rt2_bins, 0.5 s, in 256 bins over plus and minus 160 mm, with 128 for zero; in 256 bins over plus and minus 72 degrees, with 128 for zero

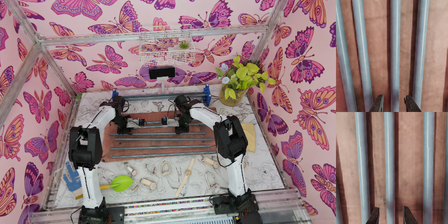R 388 -81 43, 3 29 -96, 100 -8 1, 29. L 407 179 41, -1 -29 -96, -100 7 -1, 29. Camera -97 1 943, 56 -4 -83, -8 -100 -1

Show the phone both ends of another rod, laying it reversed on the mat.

0 128 128 118 128 128 128 174 128 128 118 128 128 128 175
